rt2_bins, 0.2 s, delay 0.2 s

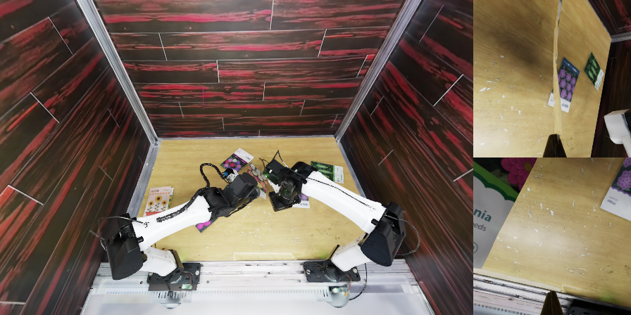R 202 -110 169, 5 6 -100, 27 -96 -4, 0. L 253 -6 209, 59 -45 -67, 26 -68 68, 1. Camera -126 50 892, 63 1 -78, -1 -100 -2

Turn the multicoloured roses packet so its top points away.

0 128 128 128 128 128 128 255 127 130 118 115 125 138 255
